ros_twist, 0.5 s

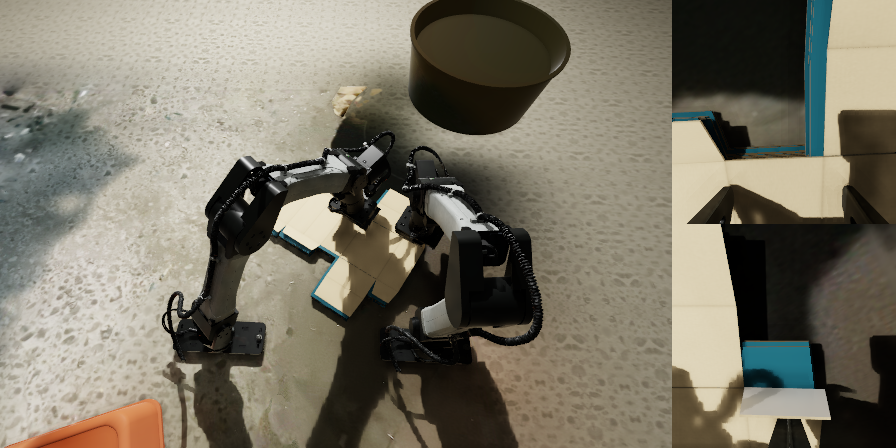R 246 -220 56, 11 -7 -99, -52 -86 0, 0. L 313 -70 38, 13 -13 -98, -55 -83 4, 69. Camera -166 -41 842, 50 2 -87, 4 -100 0

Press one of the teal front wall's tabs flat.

right_twist: {linear: {x: 0.014, y: -0.007, z: -0.030}, angular: {x: 0.00, y: -0.01, z: -0.01}}
right_gripper: {position: 0.000}
left_twist: {linear: {x: 0.000, y: 0.000, z: 0.000}, angular: {x: 0.00, y: 0.00, z: 0.00}}
left_gripper: {position: 0.070}
